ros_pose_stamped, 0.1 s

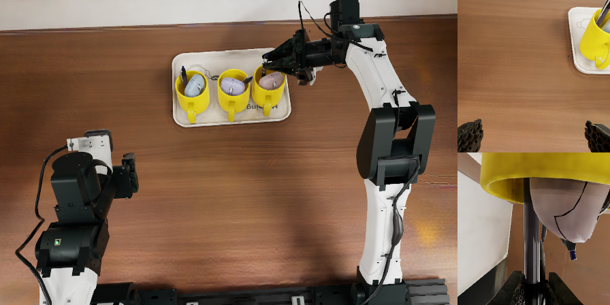R 523 -76 161, 12 92 -38, -99 8 -12, 13. L 280 256 205, 78 2 -63, 2 -100 0, 69. Camera 24 31 907, 35 -1 -94, -3 -100 -1
right_pose: {position: {x: 0.5234, y: -0.0760, z: 0.1611}, orientation: {x: -0.588, y: 0.586, z: 0.342, w: 0.441}}
right_gripper: {position: 0.0130}
left_pose: {position: {x: 0.2804, y: 0.2562, z: 0.2051}, orientation: {x: -0.903, y: -0.010, z: -0.430, w: 0.005}}
left_gripper: {position: 0.0691}

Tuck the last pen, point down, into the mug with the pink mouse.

right_pose: {position: {x: 0.5263, y: -0.0781, z: 0.1488}, orientation: {x: -0.588, y: 0.586, z: 0.341, w: 0.441}}
right_gripper: {position: 0.0000}
left_pose: {position: {x: 0.2805, y: 0.2562, z: 0.2052}, orientation: {x: -0.902, y: -0.010, z: -0.431, w: 0.005}}
left_gripper: {position: 0.0686}
